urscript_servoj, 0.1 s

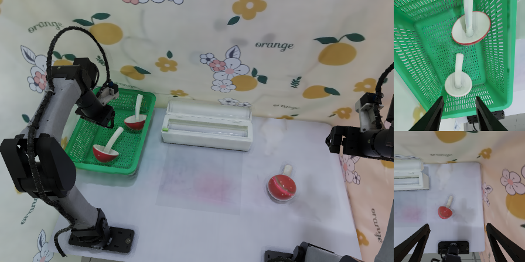R joints -12 77 98 -84 -6 -10, 276 -350 315, 47 1 -88, -1 -100 -1, 93. L joints 10 101 93 -78 2 26, 333 364 172, 8 -2 -100, -27 -96 0, 51. Camera -69 -8 864, 51 7 -86, 14 -99 0
servoj([-0.2181, 1.3441, 1.7117, -1.4594, -0.1090, -0.1779]) # right
rq_move(0) # right
servoj([0.1763, 1.7556, 1.6204, -1.3625, 0.0352, 0.4487]) # left
rq_move(115) # left

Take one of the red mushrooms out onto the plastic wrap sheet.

servoj([0.1614, 1.8251, 1.6459, -1.3687, 0.0166, 0.4862]) # left
rq_move(119) # left
